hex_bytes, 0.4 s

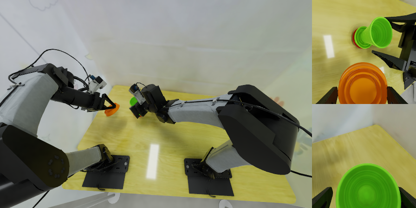R -115 467 331, -67 53 52, 61 0 79, 91. L -228 401 266, 54 81 22, 84 -49 -22, 69. Camera 575, -2 82 57, 100 3 0

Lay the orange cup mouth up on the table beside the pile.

79F8195CC85A87483D0008D39AA8636657946964DC
